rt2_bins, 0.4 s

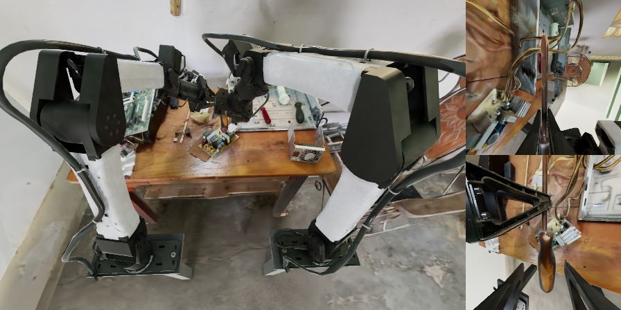R 356 8 150, 28 38 -88, 7 -92 -38, 58. L 444 25 142, 23 -84 -50, 7 -49 87, 8. Camera -81 5 560, 58 -4 -81, -4 -100 2

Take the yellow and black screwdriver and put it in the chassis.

0 129 129 126 128 127 128 91 128 128 128 128 128 128 255
